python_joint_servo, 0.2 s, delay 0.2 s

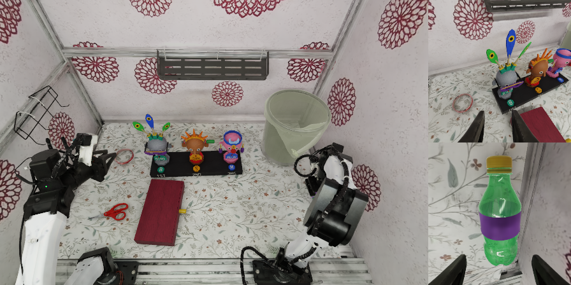R joints -30 98 70 -57 13 -34, 266 -503 93, 0 -26 -97, 6 -96 26, 74. L joints 15 51 52 -27 35 15, 298 286 306, 87 -37 -34, -39 -92 1, 30. Camera -134 -58 887, 64 -1 -77, -1 -100 1
right.servo_j([-0.529, 1.702, 1.227, -0.992, 0.221, -0.590])
right.gripper.move(0.074)
left.servo_j([0.270, 0.882, 0.911, -0.468, 0.617, 0.254])
left.gripper.move(0.030)

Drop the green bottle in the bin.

right.servo_j([-0.537, 1.699, 1.220, -0.966, 0.200, -0.648])
